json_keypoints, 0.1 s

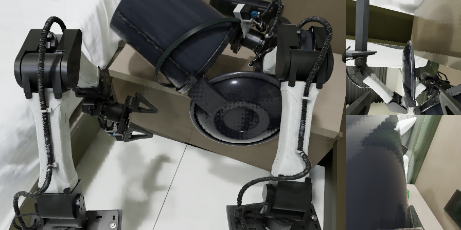R 563 -165 155, 57 82 9, 78 -57 26, 9. L 292 57 22, -16 -94 -30, 98 -13 -13, 94. Camera -196 12 702, 60 -2 -80, -4 -100 0
{"right": {"points": [494.0, -262.6, 144.7, 551.5, -156.6, 151.8, 573.8, -173.0, 159.1]}, "left": {"points": [310.9, 169.5, 58.0, 347.7, 49.5, 14.4, 235.5, 64.0, 28.9]}}

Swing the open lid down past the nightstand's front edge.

{"right": {"points": [494.5, -270.5, 131.1, 563.0, -171.8, 139.3, 577.4, -184.3, 145.1]}, "left": {"points": [316.9, 158.5, 50.8, 352.6, 36.0, 13.6, 240.8, 51.5, 30.2]}}
